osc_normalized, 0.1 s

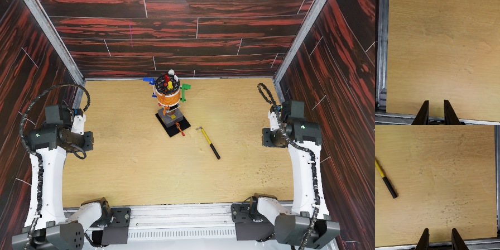R 231 -338 227, 36 -3 -93, -7 -100 0, 26. L 230 343 230, 37 3 -93, 8 -100 0, 21. Camera -108 -8 936, 50 -3 -86, -3 -100 1

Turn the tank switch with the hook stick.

[0.003, 0.003, 0.000, 0.000, 0.000, 0.000, 0.43, 0.000, 0.000, 0.000, 0.000, 0.000, 0.000, 0.56]
